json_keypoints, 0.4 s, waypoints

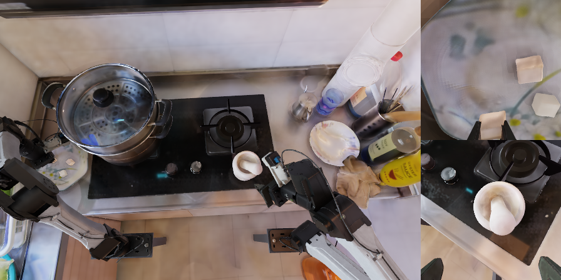R 183 -183 209, 50 39 -77, 58 -82 -5, 89. L 316 606 58, 4 5 -100, -77 -63 -6, 18. Camera 28 5 924, 37 -2 -93, -3 -100 0
{"right": {"points": [122.9, -230.3, 302.0, 151.1, -138.3, 211.9, 214.2, -227.6, 206.9]}, "left": {"points": [310.9, 600.3, 177.7, 301.2, 594.5, 56.7, 330.6, 618.4, 59.2]}}

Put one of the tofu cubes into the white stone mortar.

{"right": {"points": [123.9, -232.3, 289.5, 156.3, -147.0, 194.0, 214.6, -240.4, 193.9]}, "left": {"points": [306.5, 596.4, 195.8, 301.5, 594.6, 74.6, 329.3, 616.8, 78.4]}}
